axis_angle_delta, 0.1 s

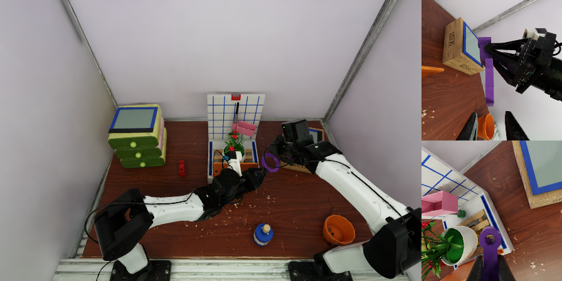R 377 -180 225, 64 10 -76, -39 -82 -43, 14. L 273 -108 227, 58 -79 -18, -23 -37 90, 30. Camera -117 54 883, 63 2 -78, 1 -100 -1

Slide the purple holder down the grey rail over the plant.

right gripper: 0.0
left position: 1.0 -0.8 -0.4; rotation: 0.46 0.51 0.73 0.5; gripper: 3.0
